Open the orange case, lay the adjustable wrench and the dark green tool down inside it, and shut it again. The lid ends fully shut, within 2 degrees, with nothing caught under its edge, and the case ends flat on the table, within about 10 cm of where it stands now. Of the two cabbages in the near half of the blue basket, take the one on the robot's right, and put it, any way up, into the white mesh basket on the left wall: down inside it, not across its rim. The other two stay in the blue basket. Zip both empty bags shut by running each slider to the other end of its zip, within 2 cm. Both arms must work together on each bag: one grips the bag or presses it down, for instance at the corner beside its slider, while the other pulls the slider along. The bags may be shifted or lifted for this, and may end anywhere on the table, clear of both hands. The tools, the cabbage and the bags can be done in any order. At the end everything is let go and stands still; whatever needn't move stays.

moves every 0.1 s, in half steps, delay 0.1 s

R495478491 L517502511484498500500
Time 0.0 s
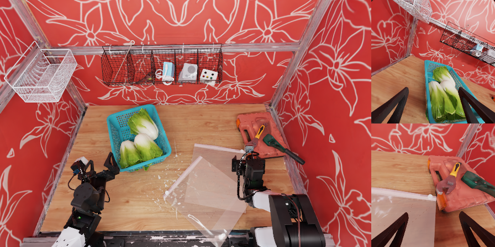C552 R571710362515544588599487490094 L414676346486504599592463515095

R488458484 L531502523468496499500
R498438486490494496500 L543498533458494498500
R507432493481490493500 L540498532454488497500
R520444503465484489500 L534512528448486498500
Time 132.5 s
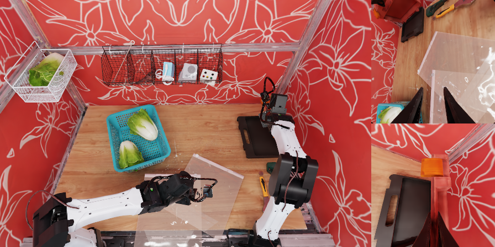C552 R603681402532568566590456502011 L508692324552571548503555416039

R518478501504498541490
R516484500504498539490
R514486502504498537490
R516486504504498539490
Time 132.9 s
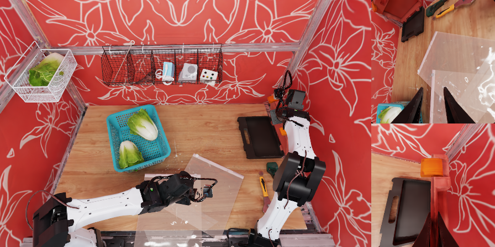C552 R610679402521572566596471502011 L508692324552571548503555416039

R508490503503498533490
R503492505503500531490
R501494504504500529490
R503494505506500529490
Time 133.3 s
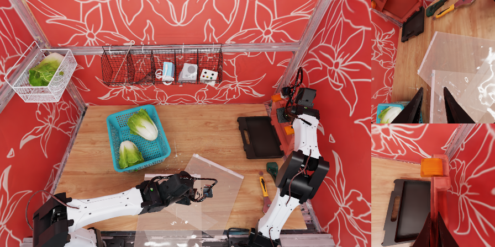C552 R614678402514574566598480502011 L508692324552571548503555416039

R503494505506500529490
R503496505506500529490
R503496507503500531490
R499498506504500529490
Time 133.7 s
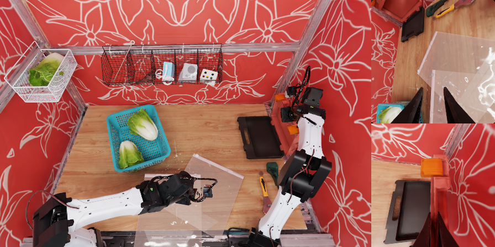C552 R617677402509574567599486502011 L508692324552571548503555416039

R493498505504500525490
R487498504503500521490
R483498505503500519490
R483498505503500519490
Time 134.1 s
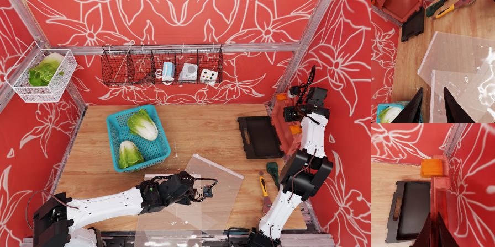C552 R619677402506574567599490502011 L508692324552571548503555416039

R483498503503500519490
R483498503503500519490
R483498503503500517490
R481498505502500514490
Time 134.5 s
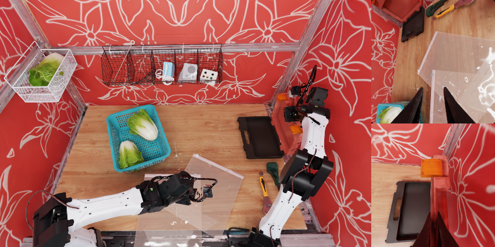C552 R620677402506574567600492501011 L508692324552571548503555416039

R479498505502498512490
R483498503501496508490
R483500503501496504490
R490500502
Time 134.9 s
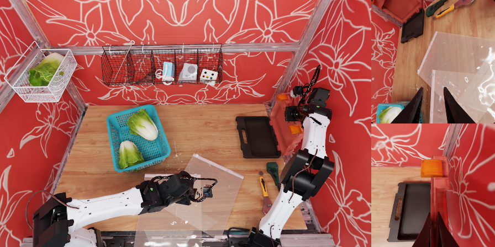C552 R619677402502573568600498499011 L508692324552571548503555416039

R494500501
hold
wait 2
R498500500499498496536
R498500500499498496536
